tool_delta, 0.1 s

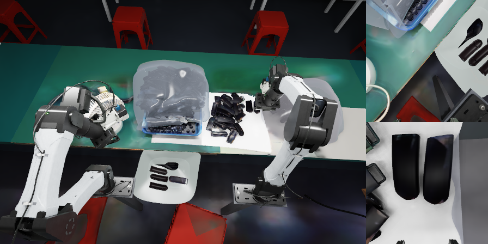R 382 767 519, -1 99 17, 100 3 -10, 38. L -236 631 304, 32 91 25, 62 0 -79, 41. Camera 842, 2 87 50, 100 -2 0

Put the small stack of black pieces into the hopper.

R515510501497503503499 L500500500500500500501
